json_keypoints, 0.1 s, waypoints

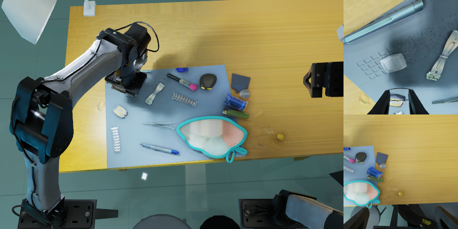R 276 -350 296, 46 3 -89, 3 -100 -1, 92. L 359 117 44, -2 0 -100, -38 -93 0, 28. Camera 2 0 839, 33 -1 -94, 0 -100 1
{"right": {"points": [221.0, -353.4, 402.9, 274.3, -294.4, 296.9, 277.7, -406.4, 295.6]}, "left": {"points": [361.8, 116.5, 163.9, 350.3, 94.8, 44.0, 368.3, 139.2, 43.8]}}

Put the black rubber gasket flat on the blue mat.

{"right": {"points": [220.9, -353.4, 403.0, 274.2, -294.3, 297.1, 277.6, -406.3, 295.6]}, "left": {"points": [359.8, 115.5, 145.5, 349.3, 95.3, 25.5, 366.8, 137.6, 25.6]}}
